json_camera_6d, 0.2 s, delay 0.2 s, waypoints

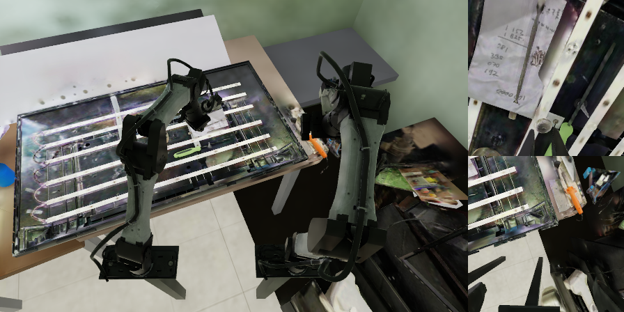R 231 -63 738, -2 12 99, 100 -2 3, 92. L -127 -104 1018, 10 41 91, 67 64 -36, 14. Camera 881, 2 -53 -85
{"right": {"position": [0.231, -0.063, 0.738], "rotation": [-0.023, -0.993, 0.117, 0.999, -0.020, 0.027], "gripper": 0.092}, "left": {"position": [-0.127, -0.104, 1.018], "rotation": [0.732, -0.650, 0.206, 0.674, 0.643, -0.364], "gripper": 0.014}}

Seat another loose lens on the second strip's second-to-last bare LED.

{"right": {"position": [0.231, -0.063, 0.738], "rotation": [-0.021, -0.993, 0.116, 0.999, -0.018, 0.027], "gripper": 0.092}, "left": {"position": [-0.066, -0.105, 0.997], "rotation": [0.708, -0.685, 0.174, 0.693, 0.626, -0.357], "gripper": 0.011}}
